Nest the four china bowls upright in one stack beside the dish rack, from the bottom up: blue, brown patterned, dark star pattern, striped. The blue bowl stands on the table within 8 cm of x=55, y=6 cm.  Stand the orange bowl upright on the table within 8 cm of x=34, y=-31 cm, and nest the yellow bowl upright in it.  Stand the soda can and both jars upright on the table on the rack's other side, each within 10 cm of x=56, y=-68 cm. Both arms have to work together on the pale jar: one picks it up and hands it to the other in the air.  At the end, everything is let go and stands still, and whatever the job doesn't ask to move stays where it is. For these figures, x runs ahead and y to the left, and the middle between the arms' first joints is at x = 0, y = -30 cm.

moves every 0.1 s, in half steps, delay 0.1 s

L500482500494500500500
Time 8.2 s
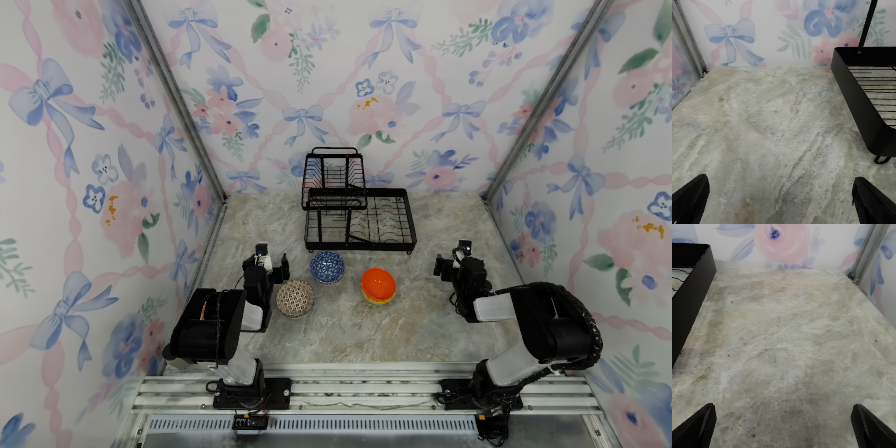C552 R601704378516540590599493486094 L445698376494527596600504505093

L500464500489500499500
L508430501476500497500
L517406504464498494500
L553452491441500487482
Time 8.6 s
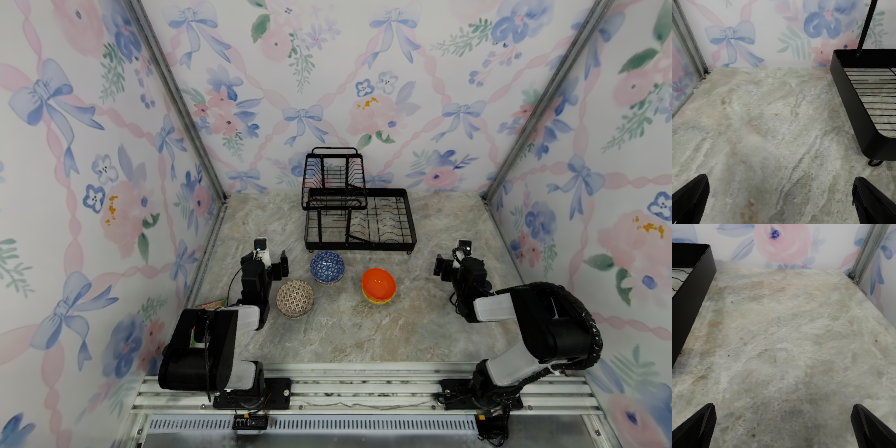C552 R601704378516540590599493486094 L445689376495530595600504504093

L584524469421502481482
L603592451404504480474
L601608442401502480483
L589584447411500482479
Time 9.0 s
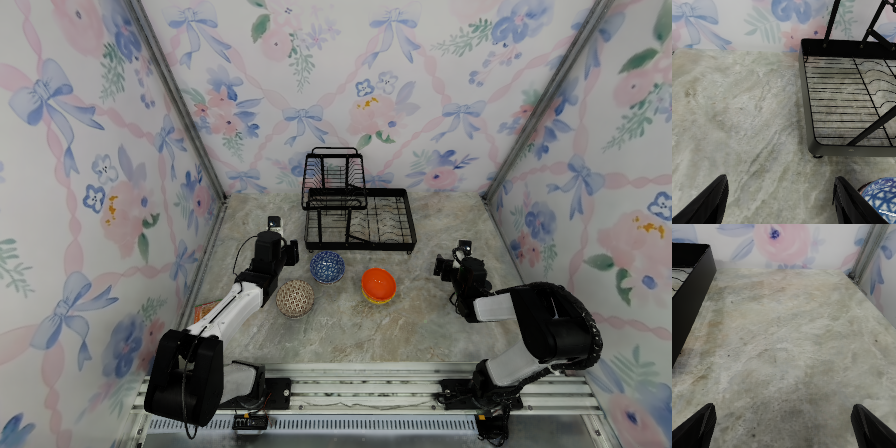C552 R601704378516540590599493486094 L461683377505556583600495497064

L583558452423500482487
L567540458439500484487
L553530460451502487493
L529520467467500492500
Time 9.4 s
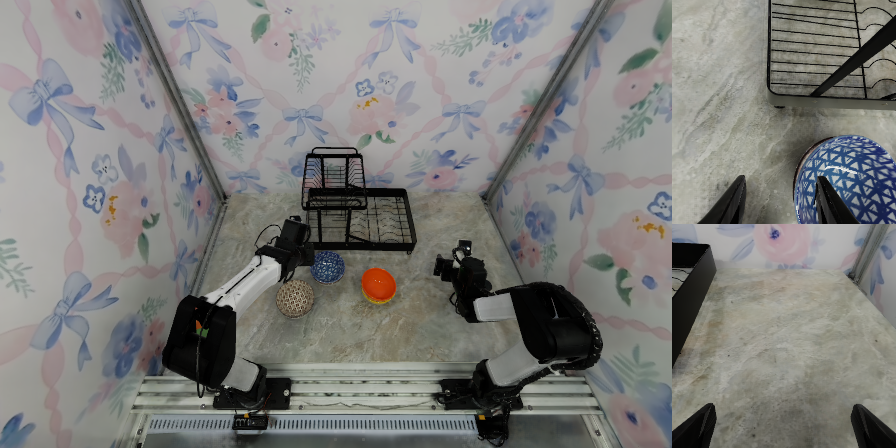C552 R601704378516540590599493486094 L475692374512580559599487498043

L513510475479498494500
L505502485489498496500
L503496492495498497500
L505494496
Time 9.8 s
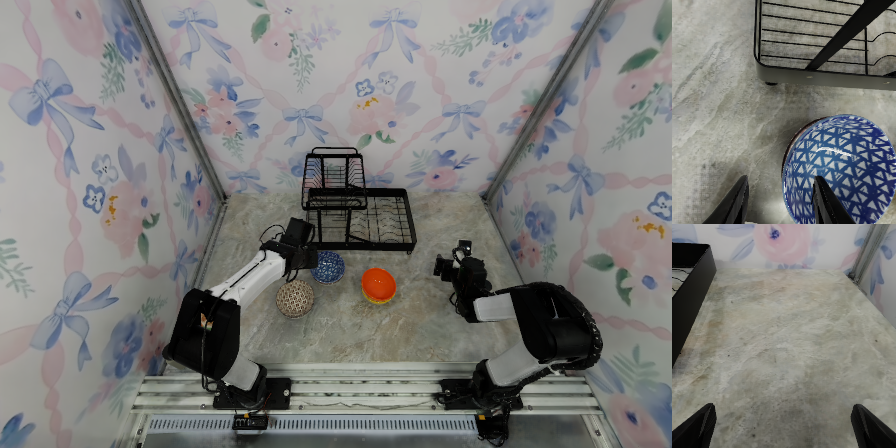C552 R601704378516540590599493486094 L477694371514585550599484499041

L504494499
L504492499
L503494500
hold
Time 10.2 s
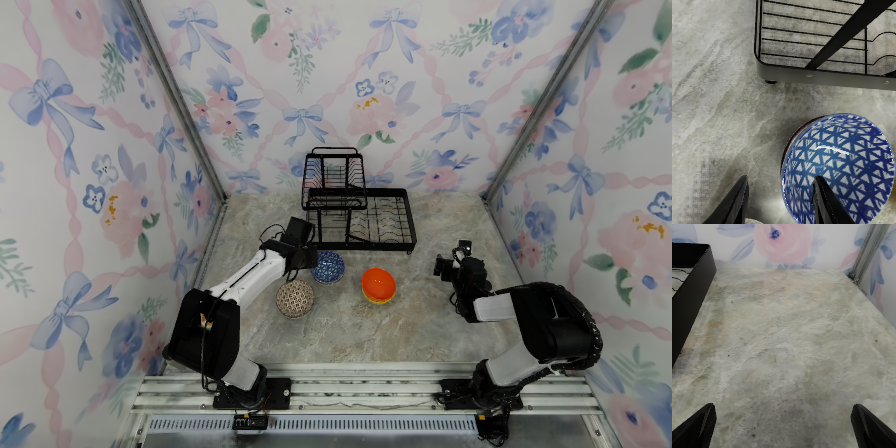C552 R601704378516540590599493486094 L477694370514586550599484500041

hold
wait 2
L507510499502502499500
L516520497506506498500
L516540497507506496500
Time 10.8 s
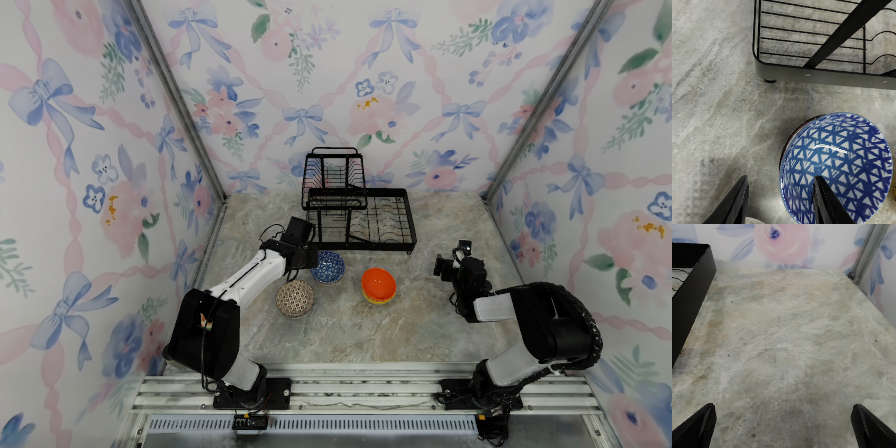C552 R601704378516540590599493486094 L477694370514586550599483500041

L513556497506504498500
L506554500
L504544507506502498500
L502528509506500498500
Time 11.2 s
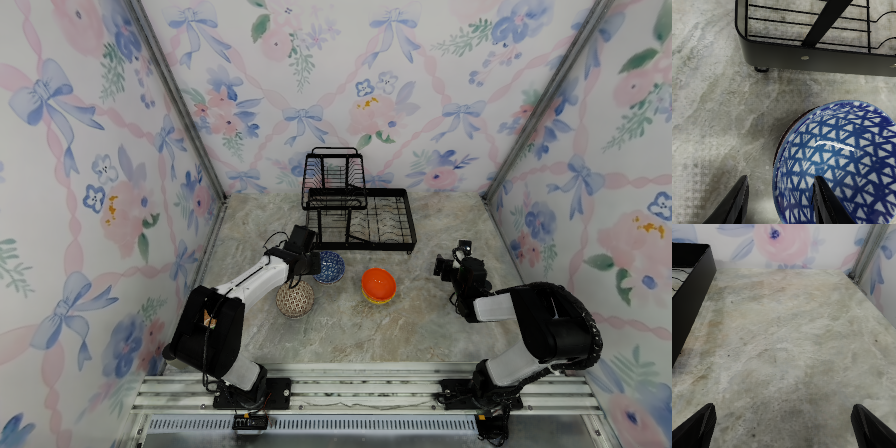C552 R601704378516540590599493486094 L479701369516585549598483498041

L501518507
L500512506
L498512501
L497514500
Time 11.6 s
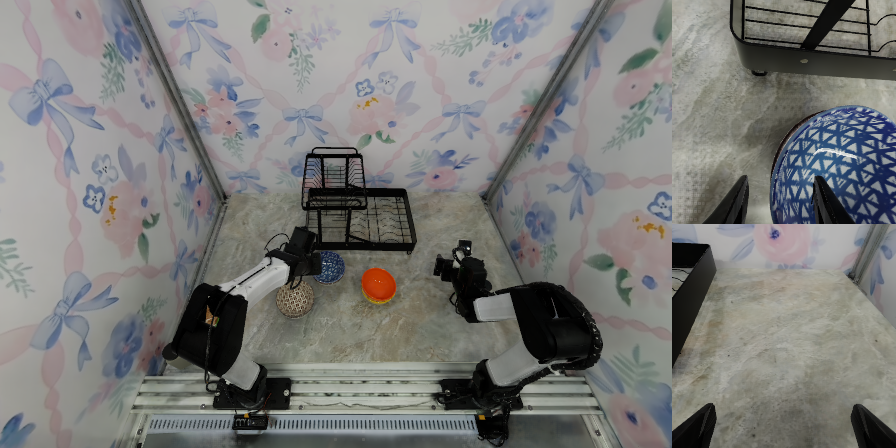C552 R601704378516540590599493486094 L480702370517584551598482497041

L496514498
L497512497
L499508498
hold
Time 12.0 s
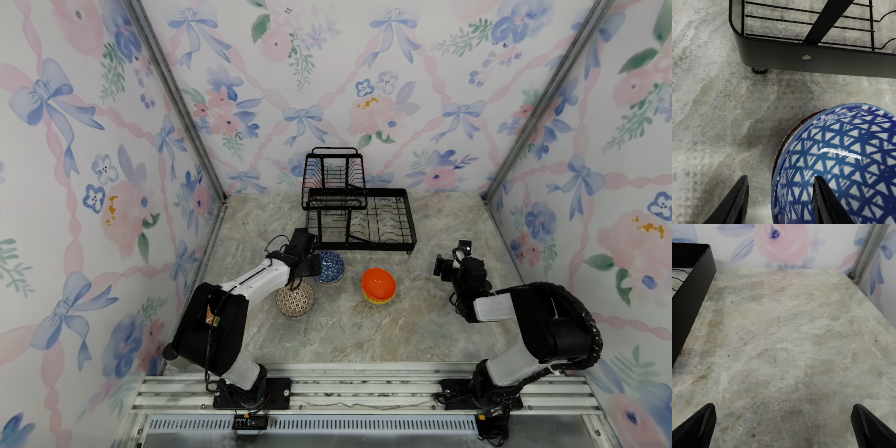C552 R601704378516540590599493486094 L480703370517584551598482497041

hold
hold
hold
hold
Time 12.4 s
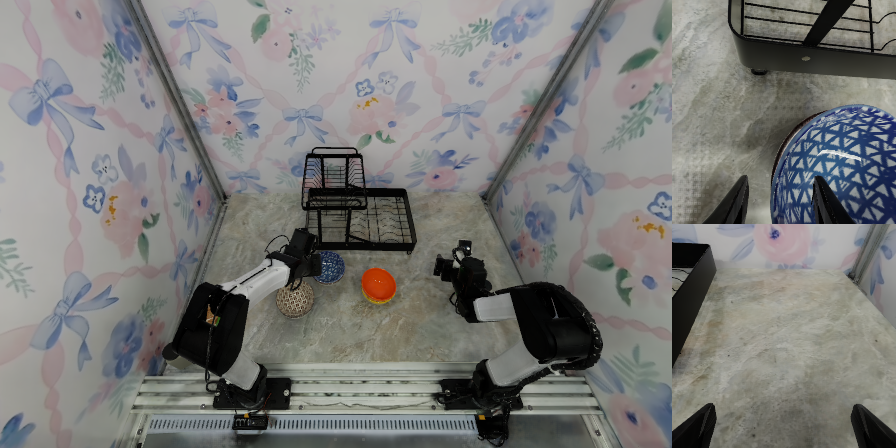C552 R601704378516540590599493486094 L480703370517584552598482497041

L499502498500502500460
L499502498500502500460
L500500500500500500484
hold
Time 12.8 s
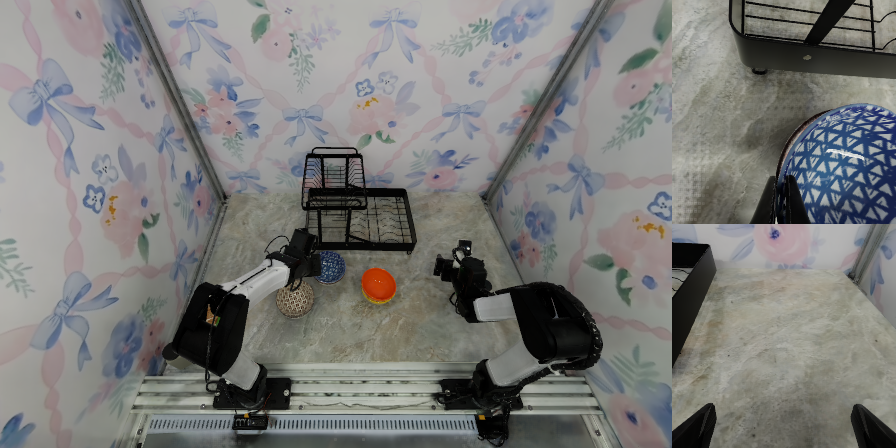C552 R601704378516540590599493486094 L480704370517584552598482497005

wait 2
L499480498
L500462500
L496416498
L492374497
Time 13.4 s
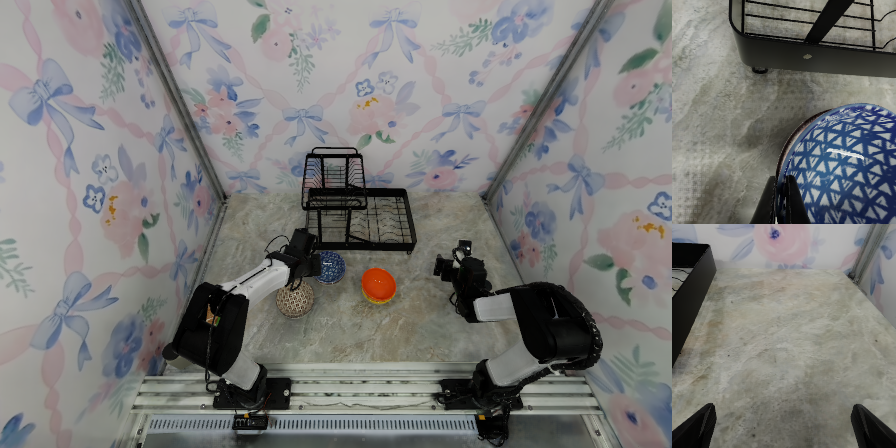C552 R601704378516540590599493486094 L479703369517585550598482498005

L455348481505498496497
L419344464508496493497
L378372441503492495497
L363402430497492497497
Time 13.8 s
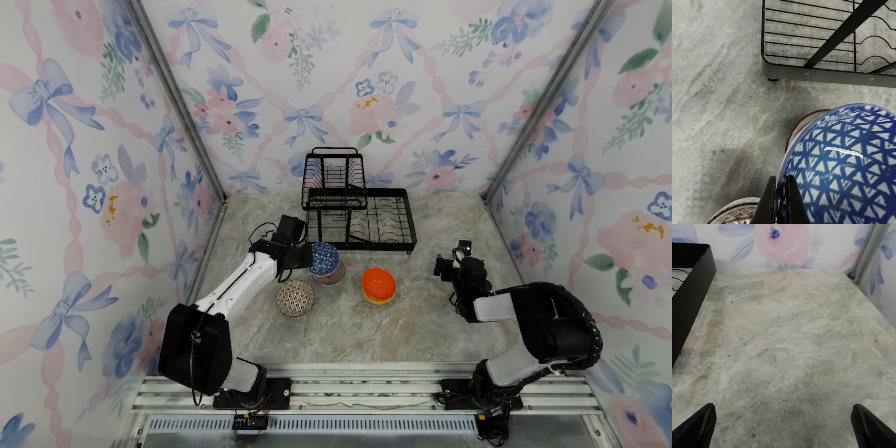C552 R601704378516540590599493486094 L471686367516585551598481500005

L365438463496496495497
L370458499496498493497
L394486557498500491497
L416508599501502492497
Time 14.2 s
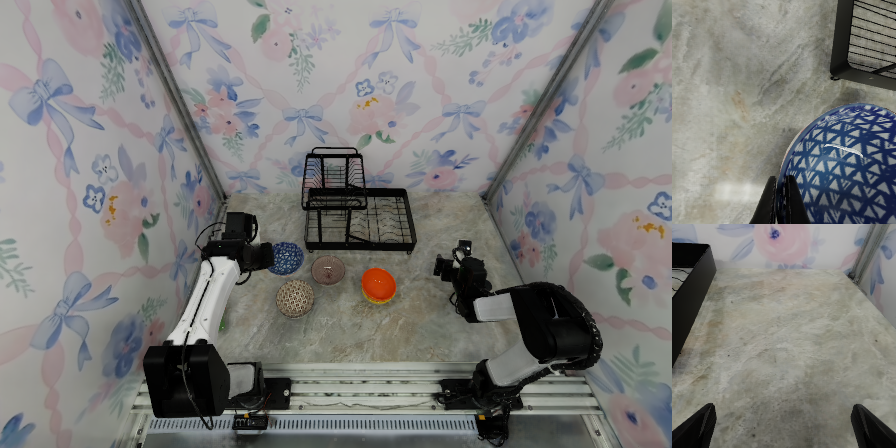C552 R601704378516540590599493486094 L445680362510587548597481514005

L441526630505502490497
L452528647511500491497
L446518661518496493497
L437512666519494494497
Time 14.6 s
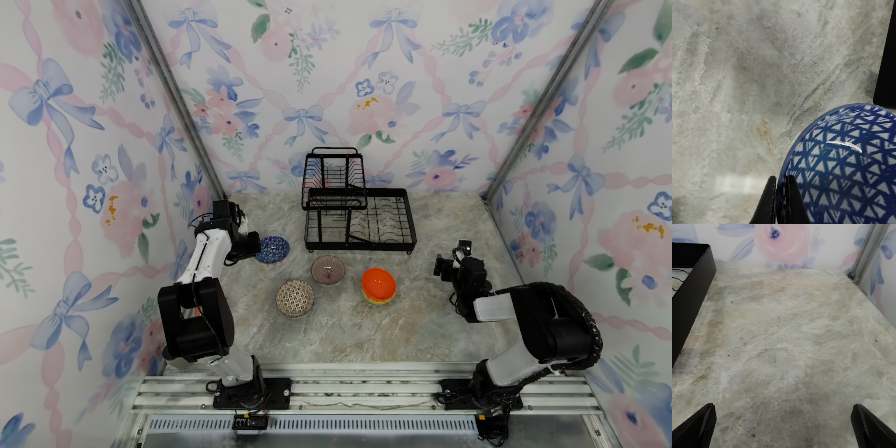C552 R601704378516540590599493486094 L433692377513591539596479518005

L419508652519492494497
L408506632516490494497
L416496596513492494497
L433486569513494494497
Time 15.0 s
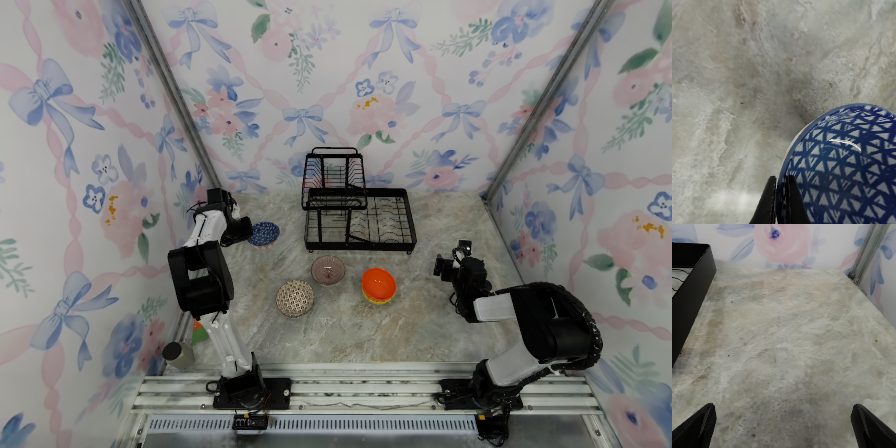C552 R601704378516540590599493486094 L419701399511590542594477524005

L467474539510498494497
L494468521508502493497
L506466513508504493497
L510466512508504493497
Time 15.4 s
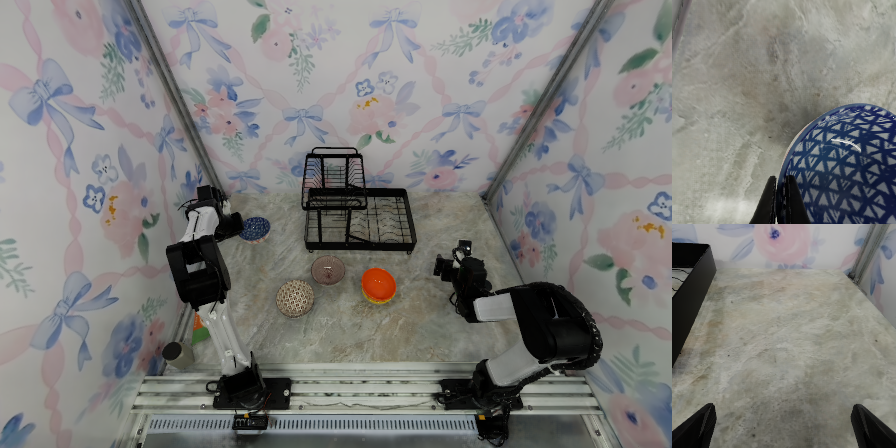C552 R601704378516540590599493486094 L412703404510590543593476527005

L508468512509504495497
L506468513509504495497
L505472512507504496497
L502476509506502498497
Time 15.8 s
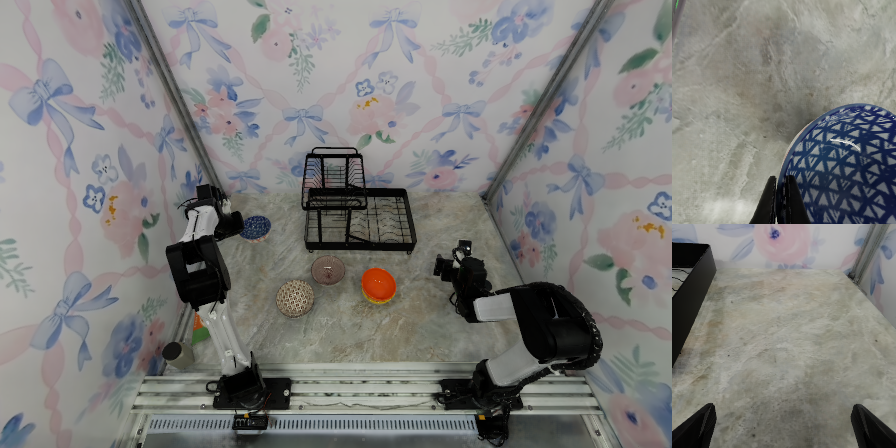C552 R601704378516540590599493486094 L413701405512589544593474526005

L501488504
L500496500
hold
hold
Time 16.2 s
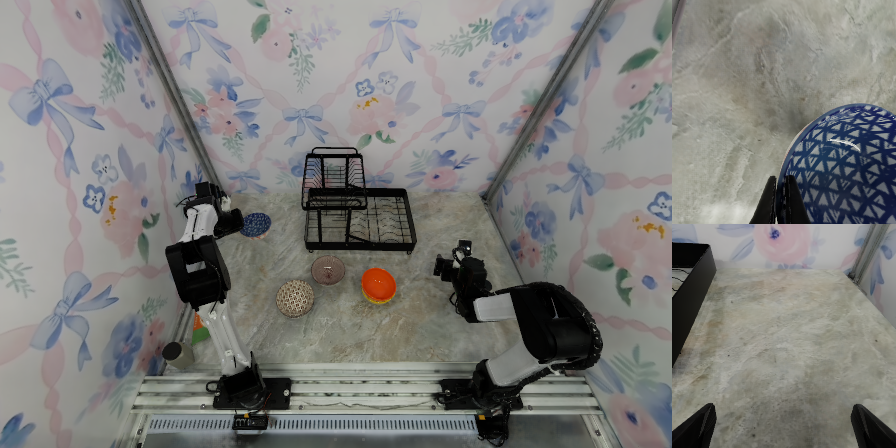C552 R601704378516540590599493486094 L413699406514588546593473524005

hold
L498496501
L497512500
L497528500
L498542501
L499556498
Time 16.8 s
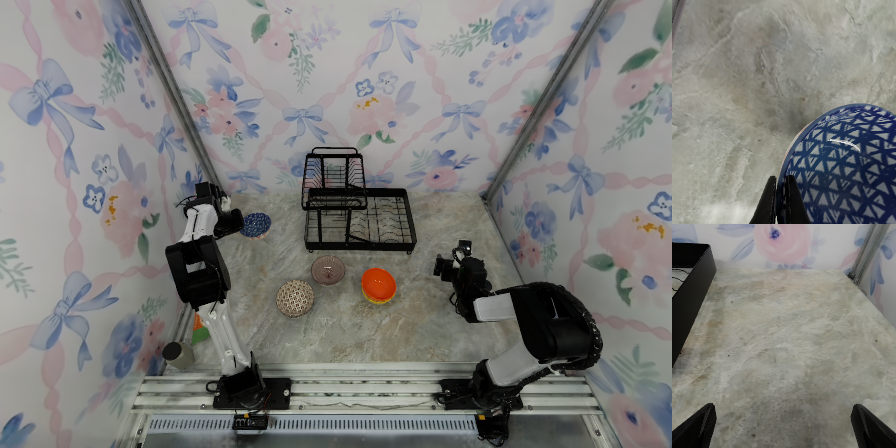C552 R601704378516540590599493486094 L413700406514588546593473524005

L499558498
L498556501
L497544503
L498538501
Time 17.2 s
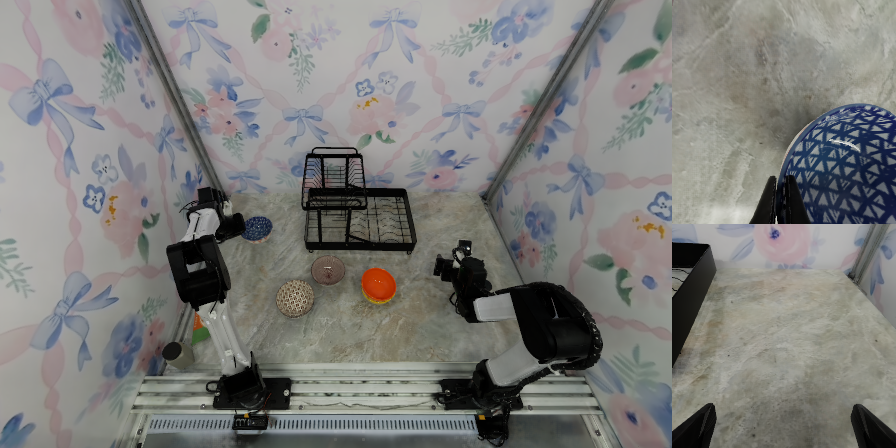C552 R601704378516540590599493486094 L413704405513588546593473524005

L499532498
L499530498
L499530496
L500530494
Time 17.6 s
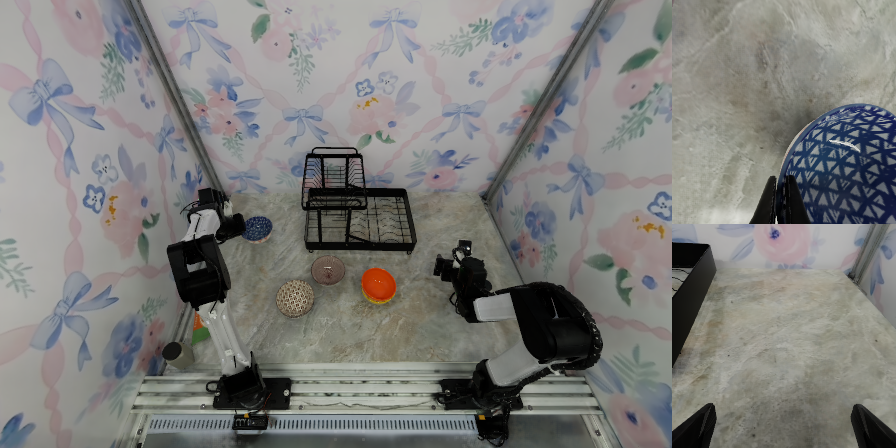C552 R601704378516540590599493486094 L413705406513587547593473524005

L500528494
L500518497
L498506501
hold
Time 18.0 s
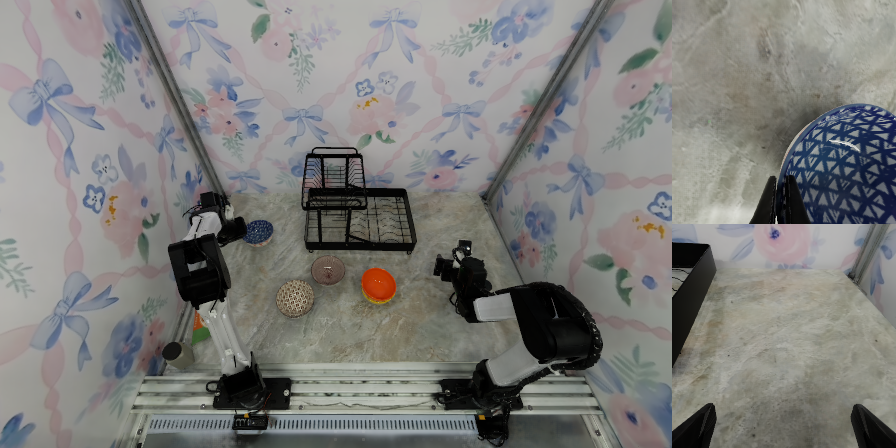C552 R601704378516540590599493486094 L413709405514588546593473525005

L498496501
hold
hold
hold
L499498498500500500525
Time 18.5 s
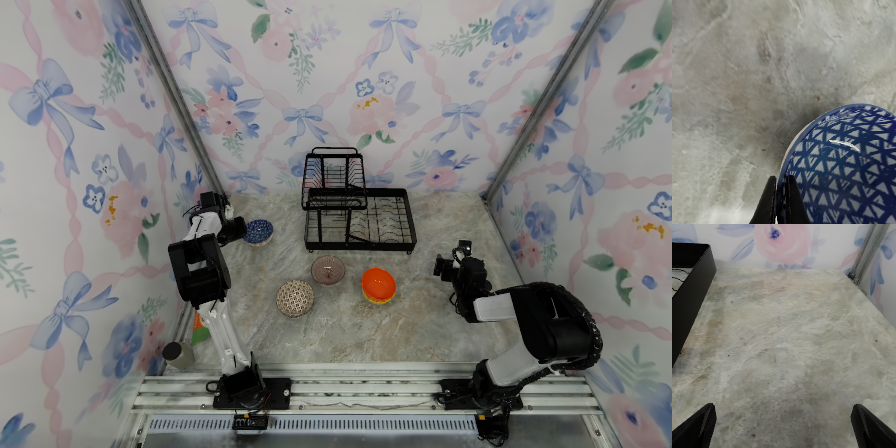C552 R601704378516540590599493486094 L413709406514588546593473524005

L499498498500500500525
L500498497498500501518
L499500496
L500500494
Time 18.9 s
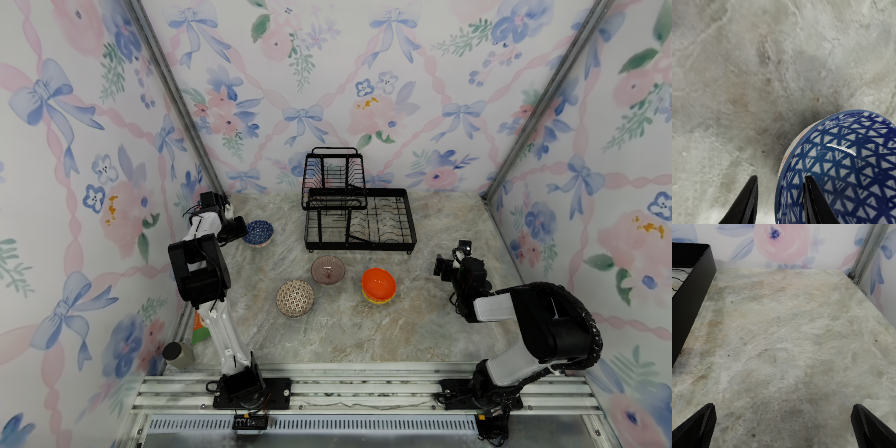C552 R601704378516540590599493486094 L413709406514587547593473524028

L500500494
R501480504493500501500 L502480496
R499458508486502502500 L500460494
R508422493474502507495 L511426480500502503500
R513394475467502510495 L521394466503506503500
R529434414458500513489 L549406426504514505505
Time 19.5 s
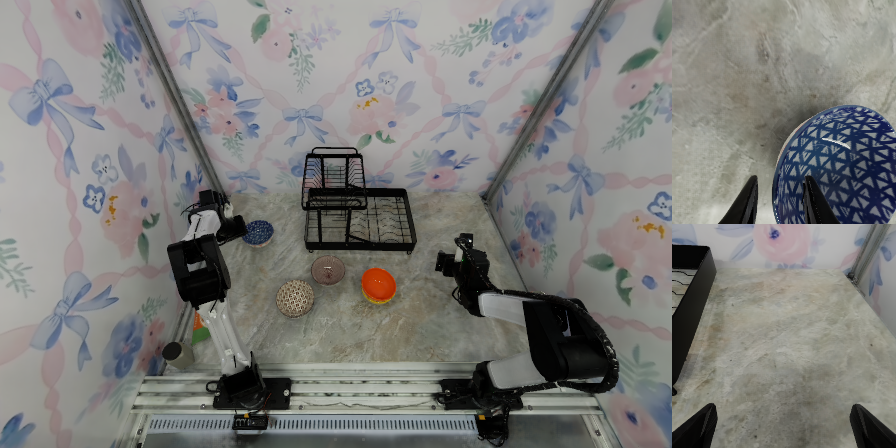C552 R602695379516545588599493485091 L414705405514588545593472525028

R540492360448498516492 L573432392505520506505
R538546327442494516489 L592474365502526506500
R530560324443490517492 L599494370505528506500
R512558355451486516492 L595494384511530506500
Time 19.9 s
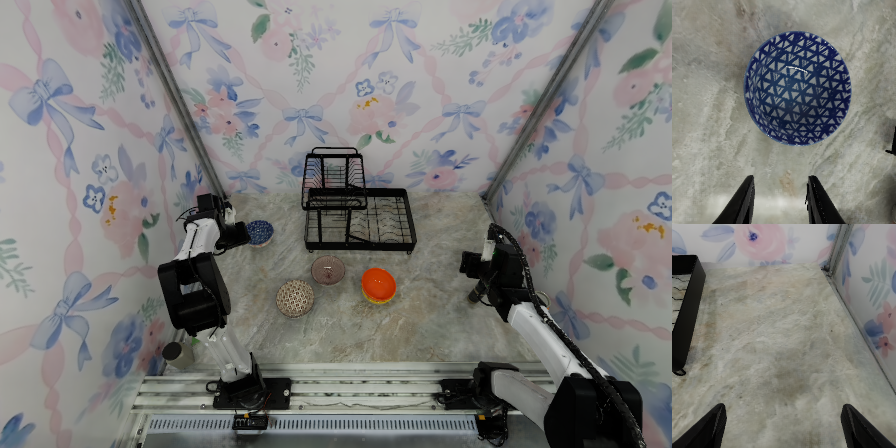C552 R611683363517556581598496481078 L424695386516588545595474517033

R498550385459484514500 L589490389514530507500
R483542428469482513500 L589484392517530507505
R477530459479484510500 L590488390515530505505
R479516481490488506500 L586492391512528505505
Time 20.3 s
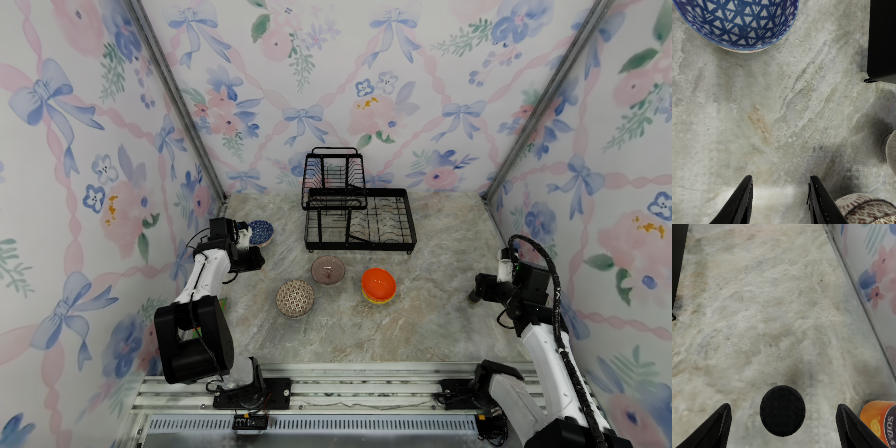C552 R615688347513569571599498483072 L439694365519587546597477503036

R484506490495490504500 L581496395508526503500
R488502495498492504500 L563502414505520503500
R489500496498494504500 L548508427500514503500
R492498497 L525514455494506502500
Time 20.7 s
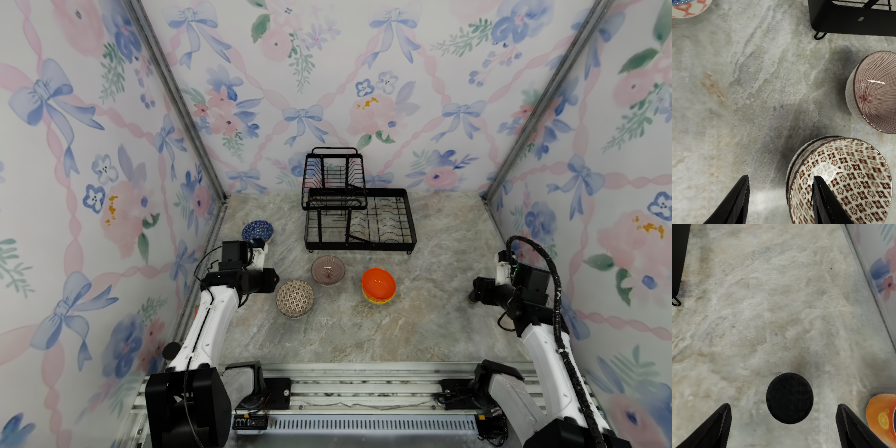C552 R613689345509572569599500487072 L452691350525583550597479487040

R496498498 L509516474491502502500
R500496500 L500518487491498502500
R501494502 L498518489491498502500
R501496502 L496516490494498502500
